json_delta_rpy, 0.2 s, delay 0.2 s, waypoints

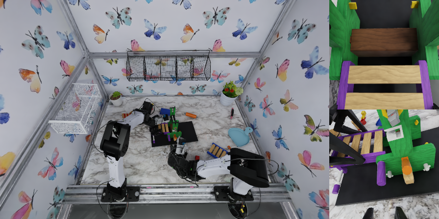R 236 13 87, 89 24 -39, 11 -94 -32, 23. L 379 87 68, 8 -61 -79, -99 -13 0, 83. Camera -117 68 881, 63 0 -78, -1 -100 0

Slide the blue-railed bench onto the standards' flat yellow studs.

{"right": {"position": {"x": 0.9, "y": 2.2, "z": 1.4}, "rotation": {"roll": 0.9, "pitch": -0.1, "yaw": 0.7}, "grip": 0.23}, "left": {"position": {"x": -23.7, "y": -5.8, "z": -4.2}, "rotation": {"roll": -0.5, "pitch": 3.6, "yaw": -0.9}, "grip": 0.44}}
